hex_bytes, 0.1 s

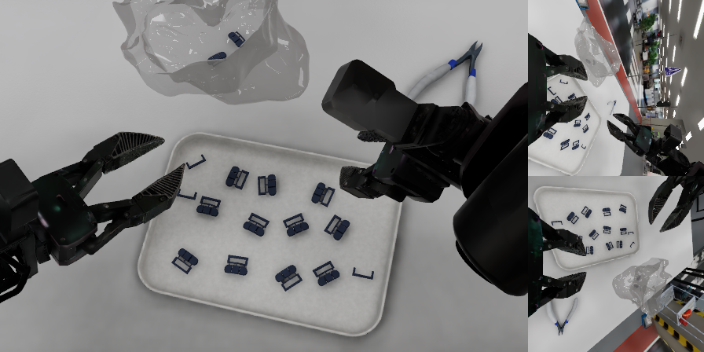R 55 752 328, -37 84 38, 48 -18 86, 38. L -162 725 319, 72 32 62, 63 8 -77, 38. Camera 852, -7 92 37, 100 7 0

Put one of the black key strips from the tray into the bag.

86E7C28588837997759B37CD8478237577C982E9BD
